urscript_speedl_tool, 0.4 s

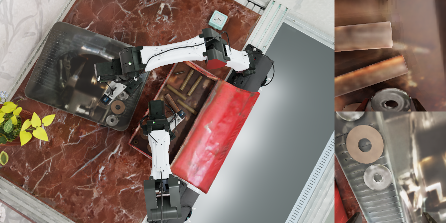R -164 1138 228, -24 97 -7, -78 -14 61, 65. L -26 1263 56, 3 100 -2, 65 -4 -76, 43. Camera 1292, 0 99 11, 100 0 0

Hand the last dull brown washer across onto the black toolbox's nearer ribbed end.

speedl(in_tool([-0.076, 0.020, -0.065, 0.11, 0.69, 0.04]), a=5) # right
rq_move(77) # right
speedl(in_tool([0.011, -0.010, -0.071, -0.31, 0.45, -0.45]), a=5) # left
rq_move(170) # left
